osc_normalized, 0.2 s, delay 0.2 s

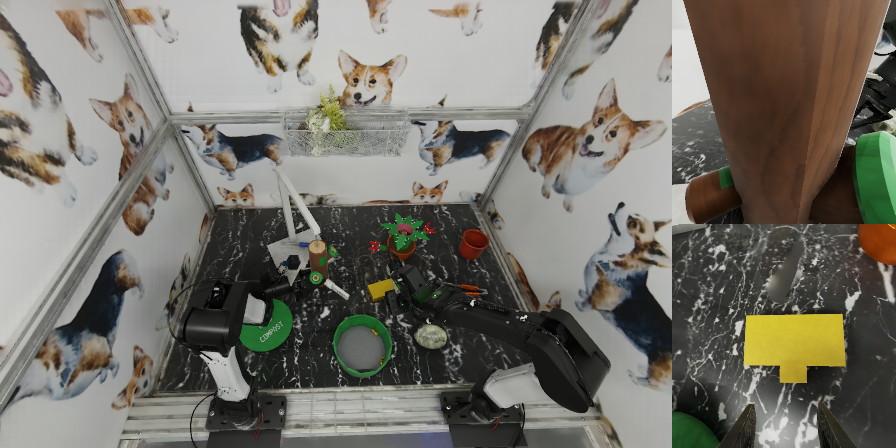R 286 -110 72, 52 23 -82, 31 -95 -6, 42. L 337 120 134, 36 -93 -7, -93 -36 1, 50. Camera -129 70 893, 66 -1 -75, -2 -100 -1

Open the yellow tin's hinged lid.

[0.002, -0.006, 0.001, 0.007, 0.007, 0.006, 0.10, 0.000, 0.000, 0.000, 0.000, 0.000, 0.000, 0.17]
